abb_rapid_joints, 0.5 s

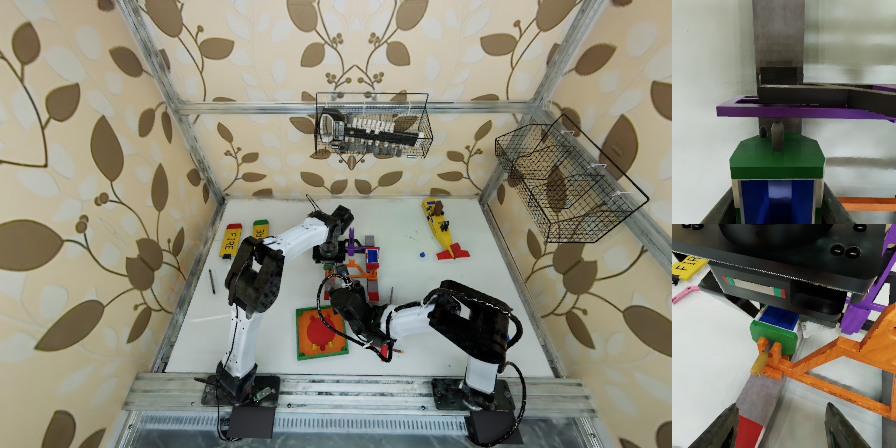R joints 64 108 46 28 39 22, 287 44 81, 84 31 -44, 35 -94 0, 55. L joints -33 121 96 -57 -5 -33, 380 77 70, 18 0 -98, 0 -100 0, 44. Camera -124 31 871, 64 3 -77, 2 -100 -2
T_ROB_R: MoveAbsJ [63.9,108.1,45.9,28.1,39.0,21.7], vmax, fine, tool0;
T_ROB_R: g_MoveTo 54.7;
T_ROB_L: MoveAbsJ [-32.8,120.8,95.9,-56.8,-5.3,-33.3], vmax, fine, tool0;
T_ROB_L: g_MoveTo 43.9;

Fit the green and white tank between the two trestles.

T_ROB_R: g_MoveTo 55.5;
T_ROB_L: MoveAbsJ [-32.8,121.6,95.2,-55.6,-5.1,-33.3], vmax, fine, tool0;
T_ROB_L: g_MoveTo 0.0;
